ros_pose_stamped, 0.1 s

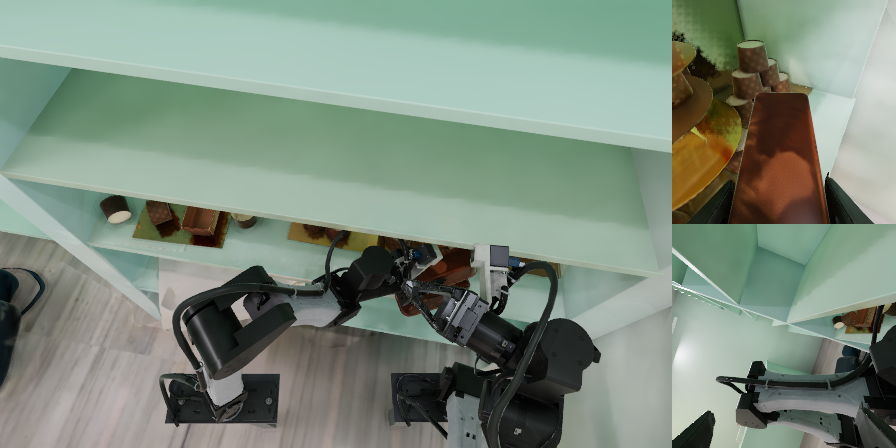R 108 -95 379, 56 83 0, 28 -19 -94, 91. L 241 -195 130, 31 -91 -26, -95 -32 -1, 56. Camera -84 20 917, 48 -2 -88, 0 -100 2
right_pose: {position: {x: 0.1078, y: -0.0950, z: 0.3787}, orientation: {x: -0.700, y: 0.087, z: -0.322, w: 0.632}}
right_gripper: {position: 0.0912}
left_pose: {position: {x: 0.2408, y: -0.1954, z: 0.1300}, orientation: {x: 0.645, y: -0.464, z: 0.496, w: 0.350}}
left_gripper: {position: 0.0561}

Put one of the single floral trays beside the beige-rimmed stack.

right_pose: {position: {x: 0.1079, y: -0.0949, z: 0.3787}, orientation: {x: -0.700, y: 0.087, z: -0.322, w: 0.632}}
right_gripper: {position: 0.0917}
left_pose: {position: {x: 0.2440, y: -0.1486, z: 0.1183}, orientation: {x: 0.659, y: -0.472, z: 0.473, w: 0.346}}
left_gripper: {position: 0.0546}
